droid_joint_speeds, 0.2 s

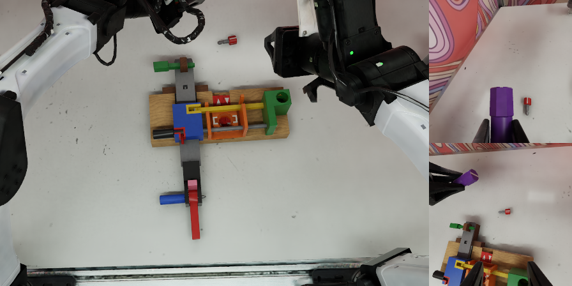R joints 22 84 70 -33 -4 15, 374 -144 206, 61 31 -73, 22 -95 -23, 44. L joints -24 121 94 -9 31 36, 494 -7 161, 43 -75 -50, -90 -37 -22, 20. Camera 0 0 854, 31 -5 -95, -3 -100 4

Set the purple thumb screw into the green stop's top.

[-0.45, 0.82, 0.83, -0.21, -1.48, -0.44, 0.53, 0.23, -0.22, -0.81, 0.93, 0.70, 0.80, 1.00]
